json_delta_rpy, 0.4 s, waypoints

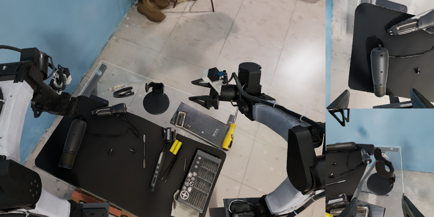R 397 -101 157, 26 93 -25, 96 -27 -3, 59. L 332 334 174, 8 -3 -100, -21 -98 1, 79. Camera 19 8 862, 41 0 -91, -3 -100 -1

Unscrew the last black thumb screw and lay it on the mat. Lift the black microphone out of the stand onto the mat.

{"done": true}
